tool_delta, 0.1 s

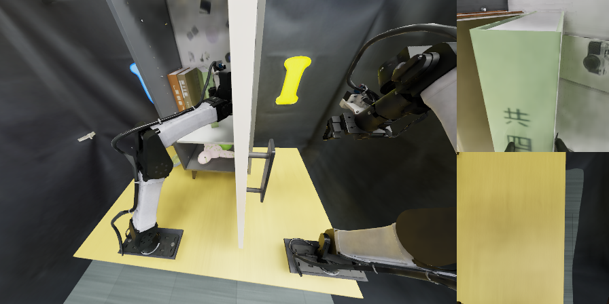R 356 268 345, 5 87 49, 100 -1 -8, 92. L -82 177 613, -52 0 85, 85 -1 52, 23. Camera 707, -4 67 74, 100 6 0

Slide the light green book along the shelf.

R500500500500500500500 L497500509501499502497
